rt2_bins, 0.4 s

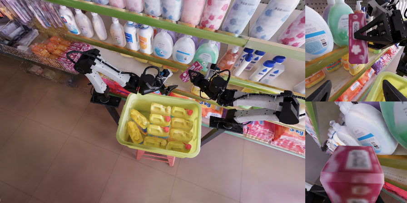R 166 -117 412, 72 69 -6, 45 -53 -72, 41. L 96 -19 392, 62 -77 -16, -79 -62 -4, 79. Camera -407 -17 1077, 45 10 -89, 22 -98 0

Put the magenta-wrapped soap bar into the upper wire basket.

0 126 130 126 127 129 129 255 128 128 128 128 128 128 37
